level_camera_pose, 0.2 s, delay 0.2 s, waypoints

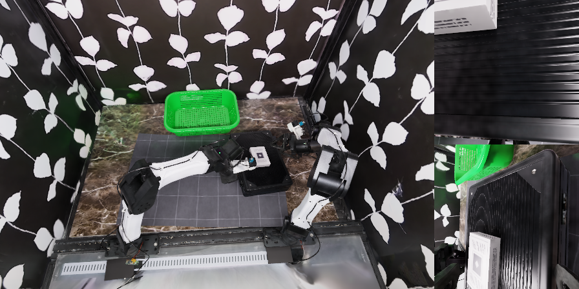R 258 843 520, -79 55 27, 59 80 10, 93. L 73 884 413, 41 90 15, 17 9 -98, 9. Camera 979, 0 84 54, 100 0 0
R564711380421555527559580510093 L518721353541590515517509402009

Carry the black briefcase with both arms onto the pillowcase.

R534701372416547527552583518093 L508711353538592514518508402000
